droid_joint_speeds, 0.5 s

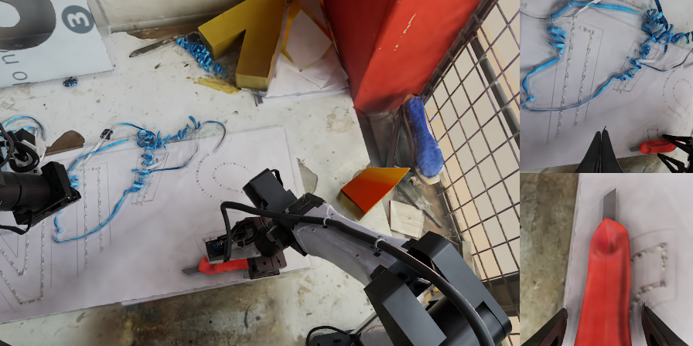R joints 29 90 40 -28 -29 -64, 197 -27 88, -7 52 -85, 99 11 -2, 66. L joints 14 93 76 -63 20 -4, 330 256 206, 24 -28 -93, 25 -91 34, 0. Camera 48 -37 873, 38 -6 -92, -15 -99 0

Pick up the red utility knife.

[0.00, 0.00, 0.00, 0.00, 0.00, 0.00, 0.72, 0.00, 0.00, 0.00, 0.00, 0.00, 0.00, 1.00]
